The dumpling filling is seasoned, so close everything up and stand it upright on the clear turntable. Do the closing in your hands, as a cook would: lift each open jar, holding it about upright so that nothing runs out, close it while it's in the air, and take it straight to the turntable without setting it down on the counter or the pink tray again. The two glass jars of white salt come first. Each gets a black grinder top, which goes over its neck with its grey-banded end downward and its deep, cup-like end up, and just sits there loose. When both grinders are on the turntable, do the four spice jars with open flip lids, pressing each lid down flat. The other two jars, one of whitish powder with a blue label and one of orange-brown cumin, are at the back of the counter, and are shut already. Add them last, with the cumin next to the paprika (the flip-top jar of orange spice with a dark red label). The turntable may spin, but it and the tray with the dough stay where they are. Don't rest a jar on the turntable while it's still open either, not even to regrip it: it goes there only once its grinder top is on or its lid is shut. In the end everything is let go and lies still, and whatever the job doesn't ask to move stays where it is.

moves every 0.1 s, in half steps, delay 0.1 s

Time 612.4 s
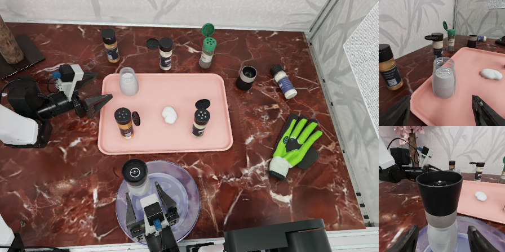C563 R485657284460507591592502540063 L454662358582509557557500418078

R523472477508496460500
R515468481510494462500
R507454486508488460500
R504456496508486450500
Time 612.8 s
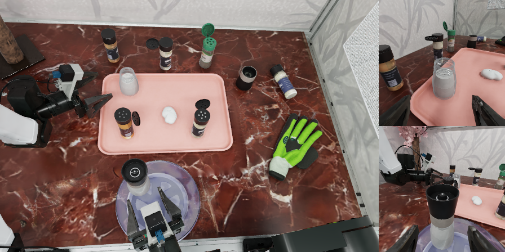C563 R486649280459508591591497541063 L454662358582509557557500418078

R506466498508486452500
R497464512504482448500
R493474526503478440500
R493488526501482444500
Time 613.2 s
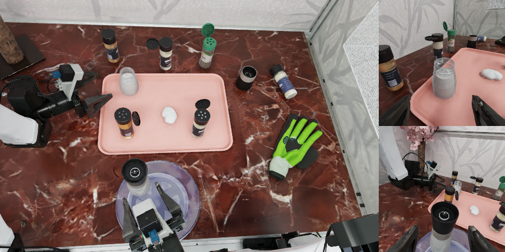C563 R485638281455510589588487546063 L454662358582509557557500418078

R500494540497482442500
R506510552493482436500
R510520551493482440500
R517516555489484441500
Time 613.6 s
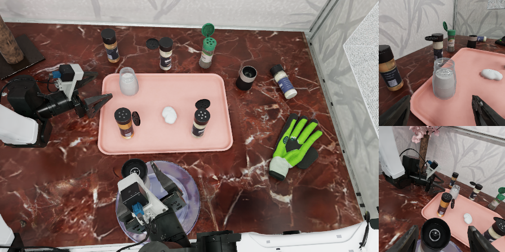C563 R484631290455519587583473549063 L454662358582509557557500418078

R519518555487482439500
R518520543486484447500
R524528551483486445500
R528540551479484439500
